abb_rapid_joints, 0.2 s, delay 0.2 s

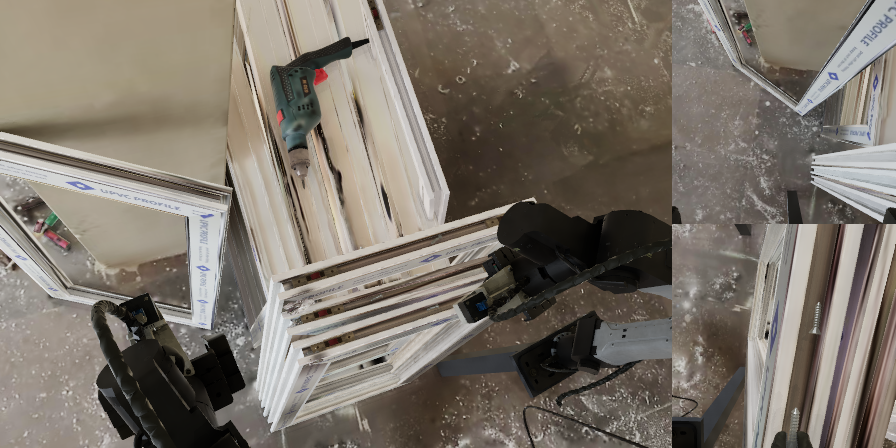R joints 45 86 95 -86 -13 -46, 180 -80 853, 0 32 -95, 100 4 1, 6. L joints 12 76 98 -83 6 10, 276 350 921, 50 -1 -86, 0 -100 1, 93. Camera 225 317 1612, 17 -30 -94, -43 -88 21
T_ROB_R: MoveAbsJ [44.6,86.2,94.8,-85.5,-12.8,-46.2], vmax, fine, tool0;
T_ROB_R: g_MoveTo 5.8;
T_ROB_L: MoveAbsJ [12.2,75.9,98.3,-82.8,6.2,10.2], vmax, fine, tool0;
T_ROB_L: g_MoveTo 93.2;

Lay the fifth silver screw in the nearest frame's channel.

T_ROB_R: MoveAbsJ [45.4,87.1,93.8,-84.9,-10.8,-45.8], vmax, fine, tool0;
T_ROB_R: g_MoveTo 2.5;
